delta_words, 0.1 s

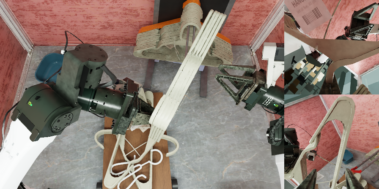R 195 445 281, -87 -6 49, 41 47 78, 50. L 39 442 167, 94 31 -17, 35 -77 53, 4. Camera 913, 1 89 45, 100 -1 0

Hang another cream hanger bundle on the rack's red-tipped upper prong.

R right 1 down 10 away 1 tipnear 3 ccw 1 close 1 L left 1 up 9 tipaway 3 tipright 2 close 4
